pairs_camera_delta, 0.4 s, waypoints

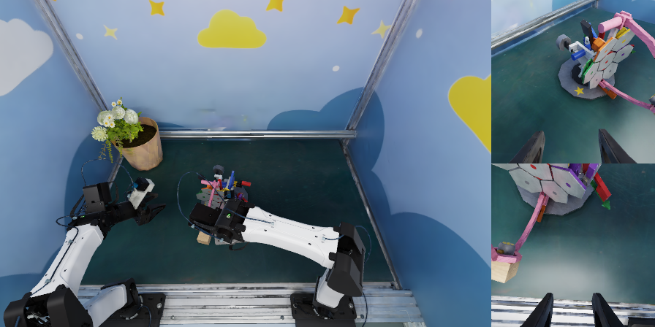R -33 211 728, 3 28 96, 99 -10 0, 36. L -299 129 799, 65 -16 74, 67 57 -47, 54. Camera 889, 0 -63 -77

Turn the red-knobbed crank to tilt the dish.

R: position x=+52 y=-53 z=+38 rotation rx=-11.2 ry=-31.2 rz=-14.3 grip=-1 | L: position x=+0 y=+0 z=+0 rotation rx=+0.0 ry=+0.0 rz=-0.1 grip=-1
